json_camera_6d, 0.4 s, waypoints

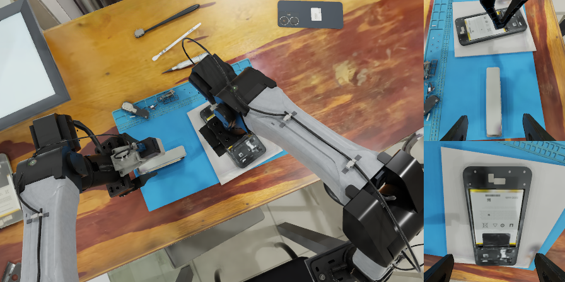R 49 -25 743, 1 17 99, 80 -60 9, 91. L -135 41 703, 60 -9 79, 36 92 -17, 62. Camera 790, 0 -17 -99
{"right": {"position": [0.049, -0.025, 0.743], "rotation": [-0.606, -0.783, 0.139, 0.796, -0.599, 0.093], "gripper": 0.091}, "left": {"position": [-0.135, 0.041, 0.703], "rotation": [0.713, -0.387, -0.585, 0.361, 0.918, -0.166], "gripper": 0.062}}

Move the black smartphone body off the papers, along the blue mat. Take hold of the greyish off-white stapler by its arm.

{"right": {"position": [0.050, -0.023, 0.766], "rotation": [-0.600, -0.787, 0.146, 0.800, -0.593, 0.088], "gripper": 0.092}, "left": {"position": [-0.128, 0.042, 0.731], "rotation": [0.708, -0.399, -0.582, 0.372, 0.912, -0.172], "gripper": 0.056}}
